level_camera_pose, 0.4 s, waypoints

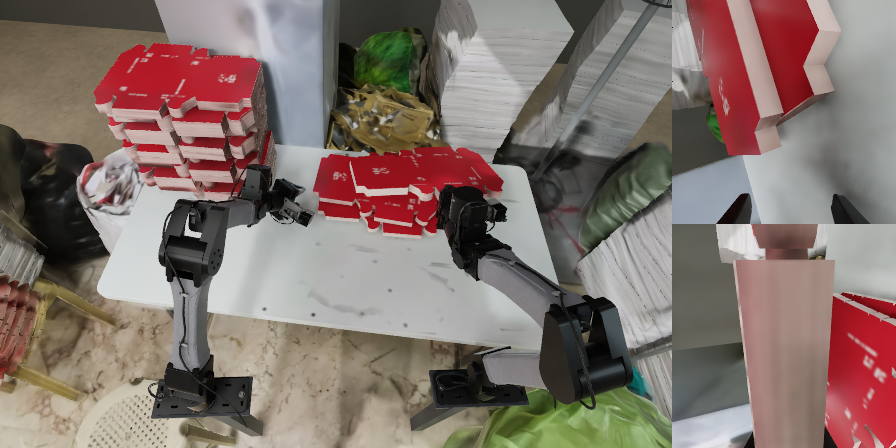R 285 701 573, 11 34 94, 1 94 -34, 20. L -100 866 685, 58 57 58, -37 82 -43, 51. Camera 907, 1 83 56, 100 -1 0
R571675393511534594501594466020 L475717421558557558463582457051

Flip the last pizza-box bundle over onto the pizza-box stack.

R571671395510526596499596474000 L480716424563551559463586464050
